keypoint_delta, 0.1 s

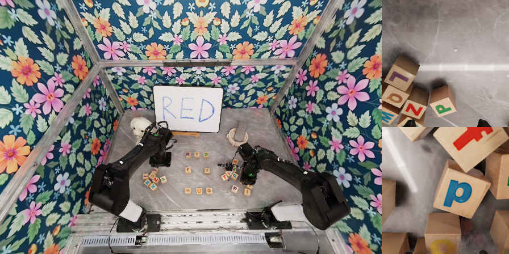R 285 825 296, 0 100 -1, 32 1 95, 50. L -151 771 347, -1 100 -2, 100 1 1, 50. Camera 875, 0 79 62, 100 0 0

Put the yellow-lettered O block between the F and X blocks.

R501514500497500497500501505 L500500500505500500496500500
